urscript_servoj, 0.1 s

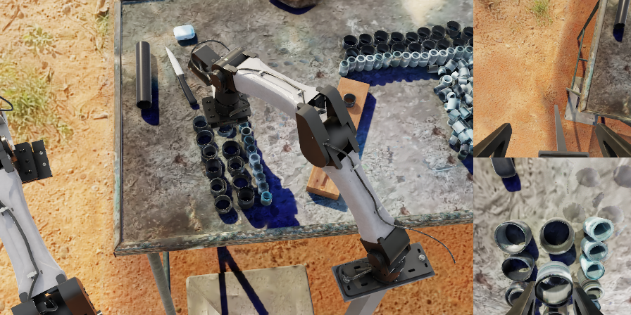R joints 29 134 121 -68 3 31, 431 -75 56, 14 3 -99, -3 -100 -3, 39. L joints 13 78 98 -83 6 10, 281 362 295, 46 1 -89, 3 -100 0, 92. Camera -361 130 1255, 50 -15 -86, -28 -96 0
servoj([0.5134, 2.3474, 2.1097, -1.1889, 0.0580, 0.5347]) # right
rq_move(147) # right
servoj([0.2293, 1.3537, 1.7170, -1.4530, 0.1042, 0.1793]) # left
rq_move(0) # left

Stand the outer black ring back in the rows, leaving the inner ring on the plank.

servoj([0.5110, 2.3835, 2.1017, -1.1773, 0.0563, 0.5237]) # right
rq_move(162) # right
